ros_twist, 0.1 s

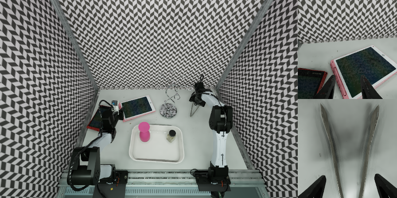R 545 -333 44, 36 -21 -91, -51 -86 0, 78. L 404 281 174, 95 -13 -28, -14 -99 0, 39. Camera -108 69 910, 63 1 -78, 0 -100 -1

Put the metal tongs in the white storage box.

right_twist: {linear: {x: -0.017, y: 0.000, z: -0.027}, angular: {x: 0.00, y: 0.05, z: 0.00}}
right_gripper: {position: 0.079}
left_twist: {linear: {x: 0.000, y: 0.000, z: 0.000}, angular: {x: 0.00, y: 0.00, z: 0.00}}
left_gripper: {position: 0.040}
